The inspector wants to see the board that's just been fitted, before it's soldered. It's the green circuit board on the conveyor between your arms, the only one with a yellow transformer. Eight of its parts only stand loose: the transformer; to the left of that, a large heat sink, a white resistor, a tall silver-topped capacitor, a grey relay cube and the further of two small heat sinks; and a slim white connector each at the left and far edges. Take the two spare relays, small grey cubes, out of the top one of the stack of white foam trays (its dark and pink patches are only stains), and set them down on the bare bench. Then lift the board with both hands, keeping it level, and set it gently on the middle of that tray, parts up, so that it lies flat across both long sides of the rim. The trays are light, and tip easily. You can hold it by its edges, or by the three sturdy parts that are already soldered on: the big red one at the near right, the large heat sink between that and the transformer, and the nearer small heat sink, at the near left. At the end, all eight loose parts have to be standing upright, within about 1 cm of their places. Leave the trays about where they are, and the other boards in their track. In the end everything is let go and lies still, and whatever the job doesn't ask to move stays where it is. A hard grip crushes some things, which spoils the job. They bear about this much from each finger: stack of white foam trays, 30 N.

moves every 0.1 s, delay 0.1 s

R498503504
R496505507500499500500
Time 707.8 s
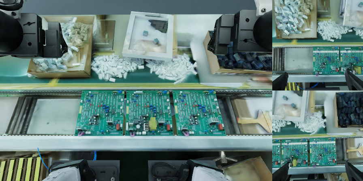C565 R553564305501587548600501497092 L451564305500588548600500499092

R490513518501497500494
R486519526502495501494
R484525530501495501490
R483526530501495501493
R482525531501495501500
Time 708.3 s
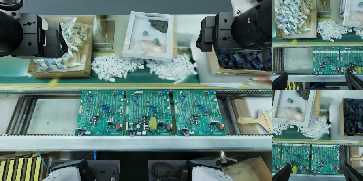C565 R548571316496586551600501506081 L451564305500588548600500499092

R488517519
R488517520500497501492
R486518525502497501492
R483523531502495501500
R487521521499497501500
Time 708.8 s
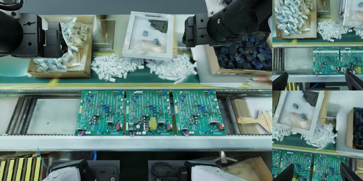C565 R542579327492584554599501513073 L451564305500588548600500499092

R487520521499496501492
R485519525502495501492
R481523530502494501500
R484521520500495501500
R484521521500495501493
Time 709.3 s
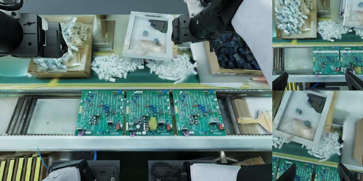C565 R536588337489584554598501519066 L451564305500588548600500499092

R483520525501494501493
R480525530501493502500
R484520522500494502500
R484519522501493501492
R483517525503492501492
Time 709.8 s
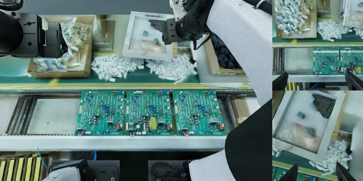C565 R531597347486583554597502523056 L451564305500588548600500499092

R482521527503491501500
R484518521502492501500
R487513518503493501495
R488508516503494501495
R489508514502494501500
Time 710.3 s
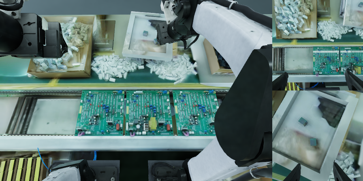C565 R527605355482582555595502530049 L451564305500588548600500499092

R490508513502494501500
R490504513503495501500
R491501512503495501500
R492499509503496501500
R493499510503496501500
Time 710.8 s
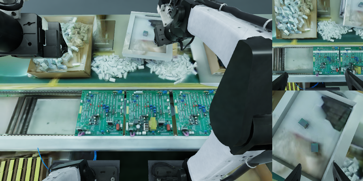C565 R526610357480582553595502533049 L451564305500588548600500499092

R492499511503496501500
R492502511503496501500
R492501511503496501500
R493497508503497501500
R494496506502497501500
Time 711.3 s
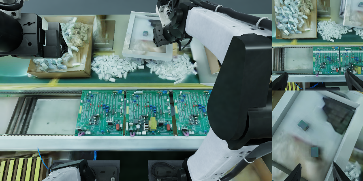C565 R525612359479581554594502534049 L451564305500588548600500499092

R494495506502497501500
R494495506502497501500
R494495507502497501500
R495494507503498500500
R497494505
R499496503
